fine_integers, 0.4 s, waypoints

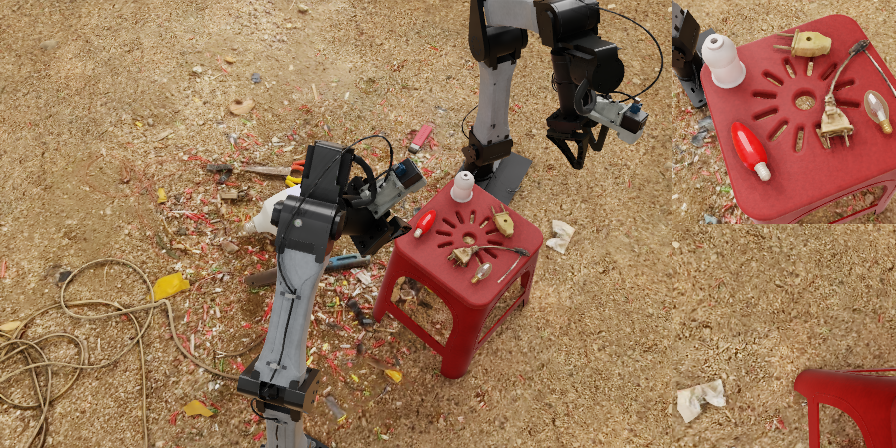R -208 -261 367, -49 25 -84, 24 96 14, 59. L -2 45 421, -39 -67 -63, -84 54 -6, 49. Camera -252 659 1452, 27 -46 -85, -86 -50 0
-20800,-26060,36689,-2623,-25770,-2752,5943,-162,4516,42137,10815,-20592,5821,4896

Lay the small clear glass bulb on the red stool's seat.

-20815,-26067,36654,-2643,-25729,-2785,5992,-89,3877,42592,9662,-20589,5698,4948
